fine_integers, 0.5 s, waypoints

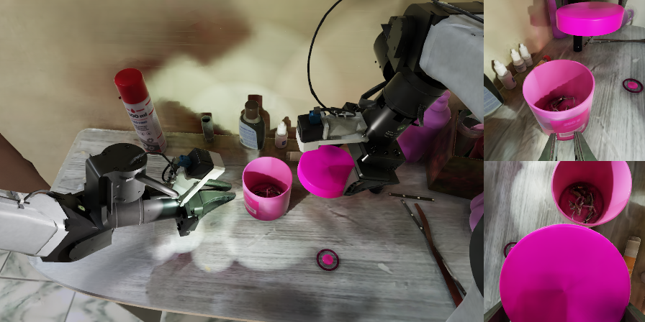R 316 -234 141, -8 35 -93, 98 19 -1, 88. L 285 -50 97, 39 -85 -35, -92 -40 -6, 16. Camera 3 -113 595, 57 7 -82, 7 -100 -4
31650,-23391,14110,-17991,-21856,-3212,8758,28487,-5023,9652,18094,-12376,12995,1603

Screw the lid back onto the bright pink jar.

33378,-20226,13775,-16052,-23293,-2619,4750,28821,-4786,5627,17382,-11299,13381,1652
